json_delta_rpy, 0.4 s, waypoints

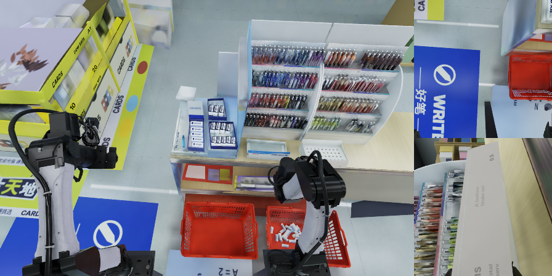R 379 -431 80, 50 -86 -9, -7 7 -100, 38. L 277 350 298, 44 -1 -90, -2 -100 0, 92. Camera -94 16 955, 56 -1 -83, -1 -100 0

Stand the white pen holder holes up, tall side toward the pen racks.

{"right": {"position": {"x": 7.0, "y": 13.7, "z": -25.1}, "rotation": {"roll": 2.8, "pitch": -5.1, "yaw": 6.2}, "grip": 0.35}, "left": {"position": {"x": 0.1, "y": 0.0, "z": 0.1}}}
